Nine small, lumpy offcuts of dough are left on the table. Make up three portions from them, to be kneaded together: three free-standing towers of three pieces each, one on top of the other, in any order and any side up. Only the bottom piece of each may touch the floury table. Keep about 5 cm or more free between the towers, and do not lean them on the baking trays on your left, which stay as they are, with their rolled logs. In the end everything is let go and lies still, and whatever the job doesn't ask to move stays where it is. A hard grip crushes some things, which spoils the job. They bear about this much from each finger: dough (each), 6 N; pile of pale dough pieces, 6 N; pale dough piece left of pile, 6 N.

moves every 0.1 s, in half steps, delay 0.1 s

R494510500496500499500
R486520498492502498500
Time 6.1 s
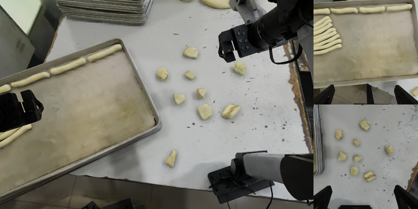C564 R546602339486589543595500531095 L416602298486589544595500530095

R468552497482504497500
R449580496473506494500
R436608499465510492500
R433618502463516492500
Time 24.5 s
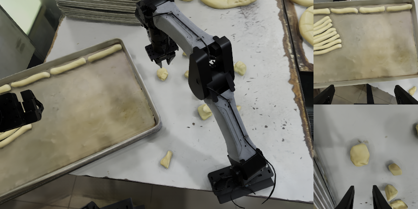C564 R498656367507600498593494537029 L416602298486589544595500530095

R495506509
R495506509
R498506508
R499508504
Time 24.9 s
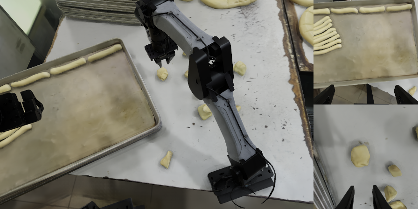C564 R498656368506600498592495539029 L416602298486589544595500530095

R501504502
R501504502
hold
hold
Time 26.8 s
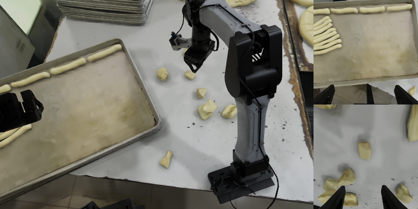C564 R530660365504600493555503584055 L416602298486589544595500530095

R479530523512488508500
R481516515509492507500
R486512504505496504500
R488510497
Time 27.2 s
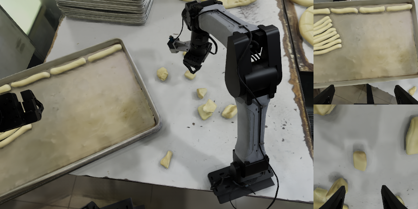C564 R529662368502600500551499586055 L416602298486589544595500530095

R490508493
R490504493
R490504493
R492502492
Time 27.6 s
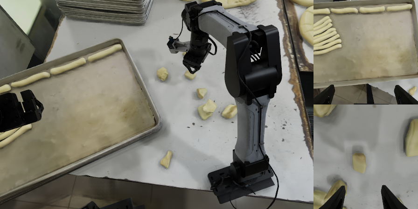C564 R528663368502600500551499586055 L416602298486589544595500530095

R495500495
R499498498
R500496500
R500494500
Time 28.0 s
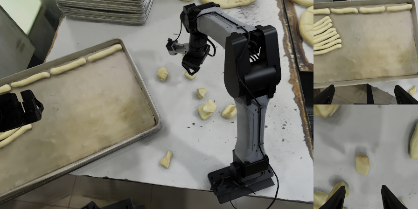C564 R527664367501600499550500587055 L416602298486589544595500530095

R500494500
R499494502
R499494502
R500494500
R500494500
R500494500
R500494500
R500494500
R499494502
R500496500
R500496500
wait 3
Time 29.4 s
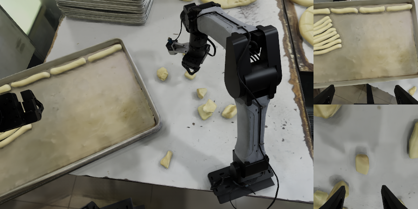C564 R527663367501600500550500587055 L416602298486589544595500530095

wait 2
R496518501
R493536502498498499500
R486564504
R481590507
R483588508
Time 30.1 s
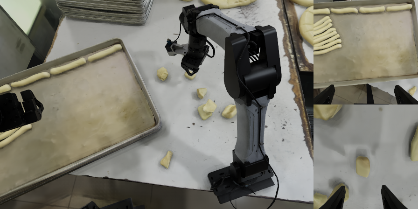C564 R526667367501600501549499587055 L416602298486589544595500530095

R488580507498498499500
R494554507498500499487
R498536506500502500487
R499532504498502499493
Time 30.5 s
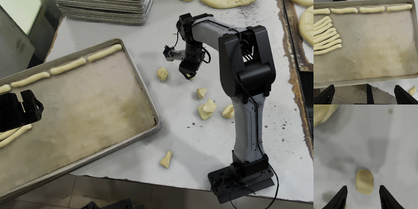C564 R524673368501600501548499588043 L416602298486589544595500530095

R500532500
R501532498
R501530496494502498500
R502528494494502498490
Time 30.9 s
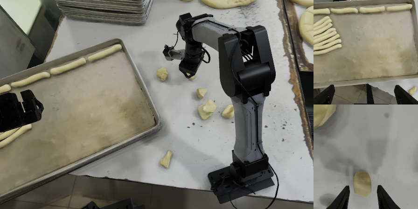C564 R524674369500600502548498588043 L416602298486589544595500530095

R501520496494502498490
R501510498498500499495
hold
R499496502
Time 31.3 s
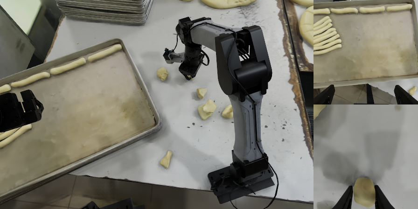C564 R524677368501600499548500588033 L416602298486589544595500530095

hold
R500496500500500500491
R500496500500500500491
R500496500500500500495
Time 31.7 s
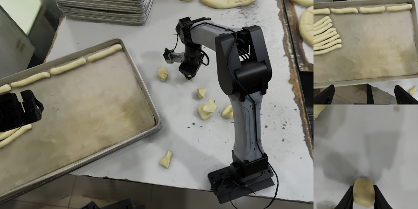C564 R524677368501600499548500588026 L416602298486589544595500530095

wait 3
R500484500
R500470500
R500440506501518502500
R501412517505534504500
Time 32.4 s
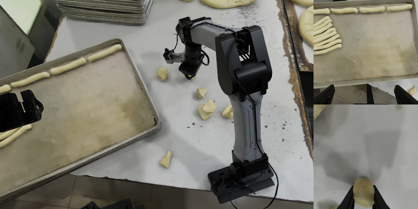C564 R524676368501600498549501587025 L416602298486589544595500530095

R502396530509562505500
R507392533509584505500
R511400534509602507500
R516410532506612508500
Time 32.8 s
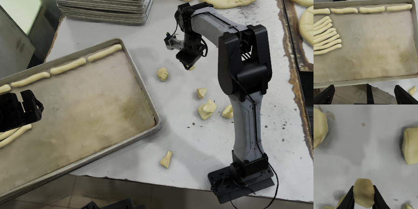C564 R522662374499600504574498567025 L416602298486589544595500530095

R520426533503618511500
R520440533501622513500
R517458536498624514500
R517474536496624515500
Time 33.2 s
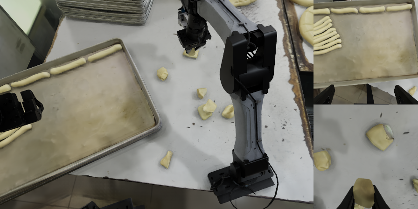C564 R524649381495599511599503517025 L416602298486589544595500530095

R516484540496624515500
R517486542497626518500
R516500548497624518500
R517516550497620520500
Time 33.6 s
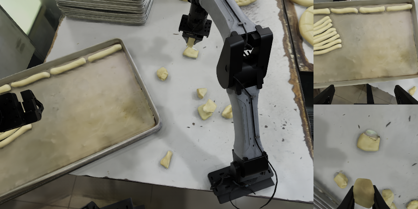C564 R524646388493599514591512460025 L416602298486589544595500530095

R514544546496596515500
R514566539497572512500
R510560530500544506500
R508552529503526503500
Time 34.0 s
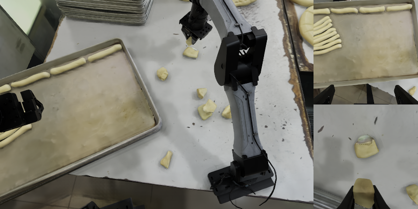C564 R525654391491599512567515428025 L416602298486589544595500530095

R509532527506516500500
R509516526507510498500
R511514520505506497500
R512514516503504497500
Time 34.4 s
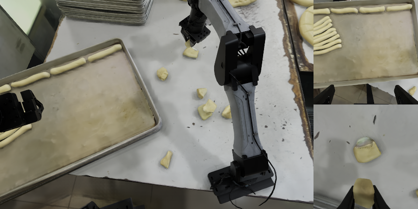C564 R525656393491599514563517424025 L416602298486589544595500530095

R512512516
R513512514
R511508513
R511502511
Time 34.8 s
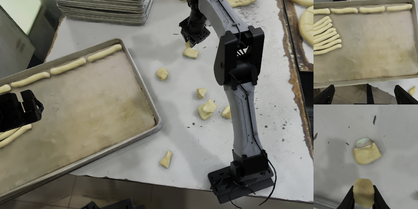C564 R525658393491599514563516424025 L416602298486589544595500530095

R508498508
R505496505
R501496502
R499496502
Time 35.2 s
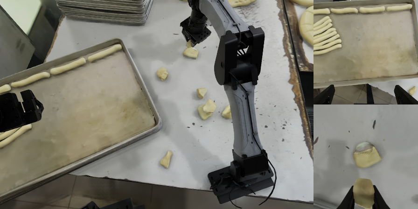C564 R526658394492599515562517424025 L416602298486589544595500530095

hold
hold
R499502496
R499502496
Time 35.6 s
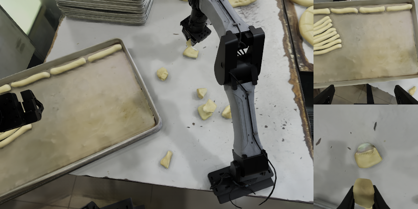C564 R526657395492598516562517424025 L416602298486589544595500530095

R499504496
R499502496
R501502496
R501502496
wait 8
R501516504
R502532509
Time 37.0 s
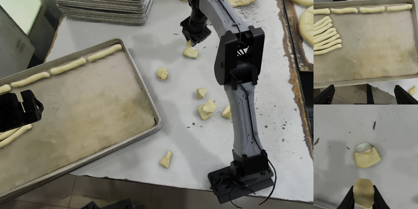C564 R526658394493599515562516424025 L416602298486589544595500530095

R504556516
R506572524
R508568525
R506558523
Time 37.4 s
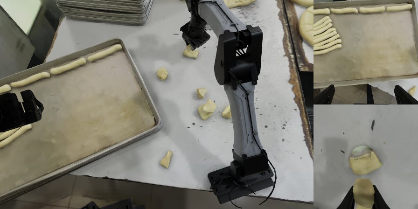C564 R527667395493599513562515423025 L416602298486589544595500530095

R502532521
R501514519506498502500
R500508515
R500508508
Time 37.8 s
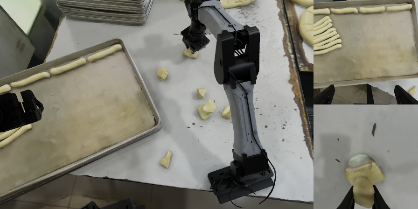C564 R527671397493599515562516423025 L416602298486589544595500530095

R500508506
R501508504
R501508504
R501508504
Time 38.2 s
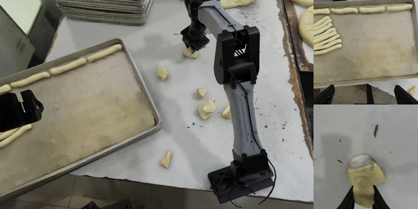C564 R527671397493599515562517423025 L416602298486589544595500530095

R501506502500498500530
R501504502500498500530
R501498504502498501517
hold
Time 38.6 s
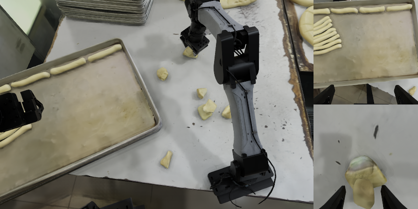C564 R527672397493599515562516423055 L416602298486589544595500530095

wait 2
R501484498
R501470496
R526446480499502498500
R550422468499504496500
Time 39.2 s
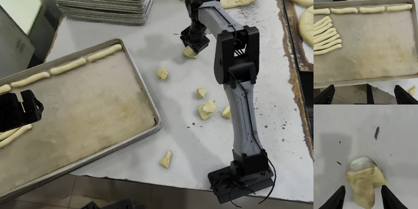C564 R528672397493599515563516424056 L416602298486589544595500530095

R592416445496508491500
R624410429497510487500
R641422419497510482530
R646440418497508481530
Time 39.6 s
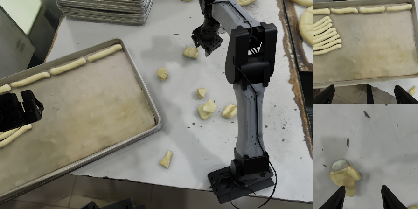C564 R545664388497599511558511419070 L416602298486589544595500530095

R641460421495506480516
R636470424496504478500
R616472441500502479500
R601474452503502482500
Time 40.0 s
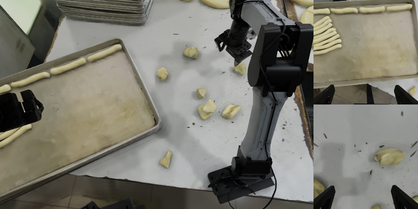C564 R567662375505600504554500416085 L416602298486589544595500530095

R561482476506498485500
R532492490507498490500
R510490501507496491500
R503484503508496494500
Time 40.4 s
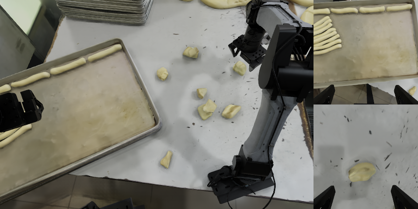C564 R575664372509600504553498415085 L416602298486589544595500530095

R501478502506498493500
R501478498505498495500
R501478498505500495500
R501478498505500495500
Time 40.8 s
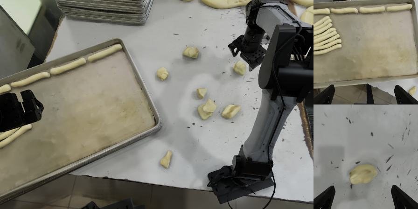C564 R576664372509599505553499416085 L416602298486589544595500530095

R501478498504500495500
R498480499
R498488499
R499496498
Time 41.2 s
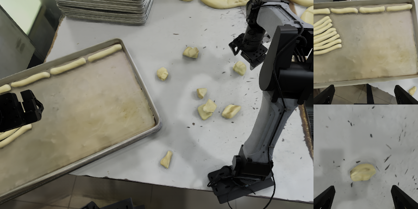C564 R576662372512599507554500416085 L416602298486589544595500530095

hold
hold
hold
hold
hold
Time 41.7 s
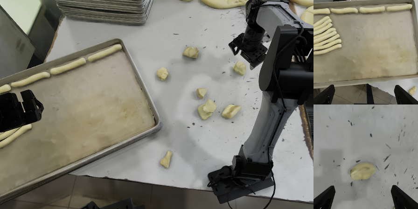C564 R576662372512599506554499416085 L416602298486589544595500530095

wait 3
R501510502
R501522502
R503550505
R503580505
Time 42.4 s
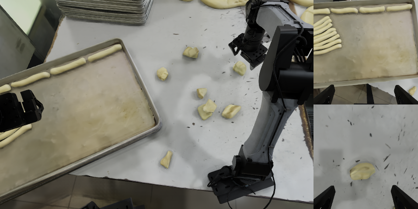C564 R576663372512599507554499416085 L416602298486589544595500530095

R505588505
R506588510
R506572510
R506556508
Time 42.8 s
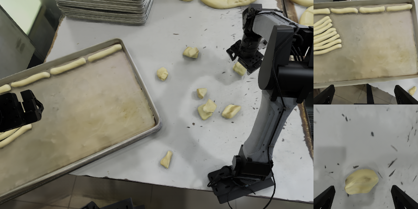C564 R576672372512599507554499416085 L416602298486589544595500530095

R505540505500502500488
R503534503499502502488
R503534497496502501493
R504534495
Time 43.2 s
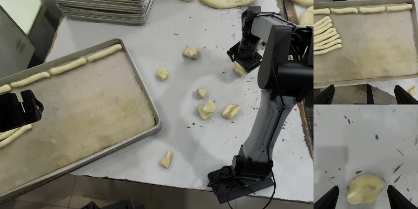C564 R576672373512599509554501416074 L416602298486589544595500530095

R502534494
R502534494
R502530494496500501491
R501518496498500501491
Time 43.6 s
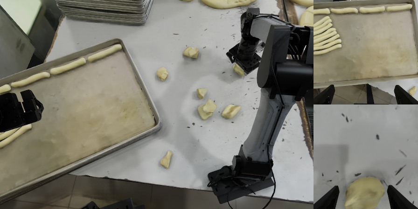C564 R576676373512599507554499416070 L416602298486589544595500530095

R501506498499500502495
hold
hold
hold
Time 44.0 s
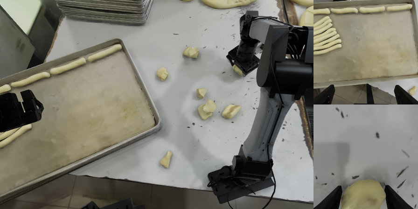C564 R576677372512599507554499416065 L416602298486589544595500530095

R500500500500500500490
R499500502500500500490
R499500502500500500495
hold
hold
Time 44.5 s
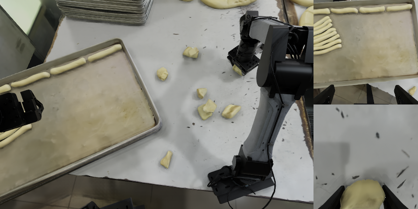C564 R576677372512599507554499416056 L416602298486589544595500530095

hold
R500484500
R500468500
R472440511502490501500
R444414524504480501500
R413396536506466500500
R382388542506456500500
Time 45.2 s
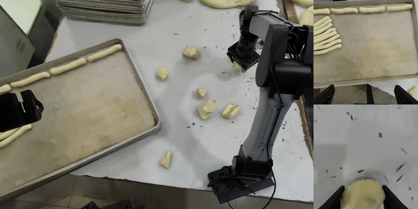C564 R571669376512599508558500419056 L416602298486589544595500530095

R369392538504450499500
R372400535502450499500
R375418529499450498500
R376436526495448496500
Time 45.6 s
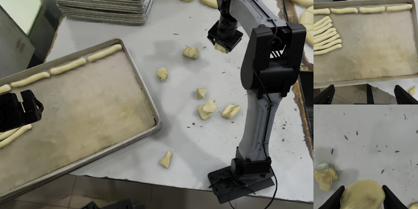C564 R549652387509598519577505436056 L416602298486589544595500530095

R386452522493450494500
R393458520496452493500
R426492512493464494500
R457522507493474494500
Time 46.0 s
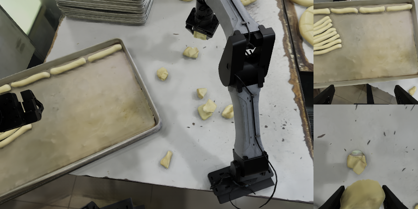C564 R530645395505597523590506456056 L416602298486589544595500530095

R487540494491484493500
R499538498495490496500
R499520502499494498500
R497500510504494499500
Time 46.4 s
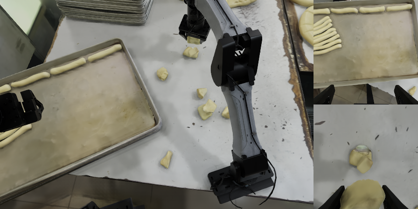C564 R529653393507598516592500461056 L416602298486589544595500530095

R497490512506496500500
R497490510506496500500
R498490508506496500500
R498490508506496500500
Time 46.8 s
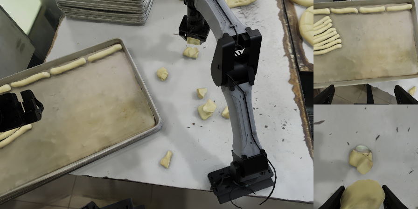C564 R528653394507598518592501461056 L416602298486589544595500530095

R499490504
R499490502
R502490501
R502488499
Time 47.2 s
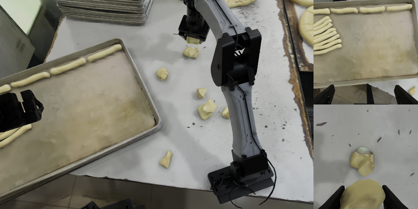C564 R528654394506598519593501462056 L416602298486589544595500530095

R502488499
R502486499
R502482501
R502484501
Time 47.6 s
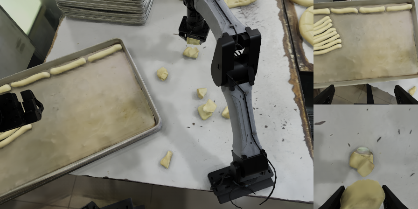C564 R528654394507598518593501463056 L416602298486589544595500530095

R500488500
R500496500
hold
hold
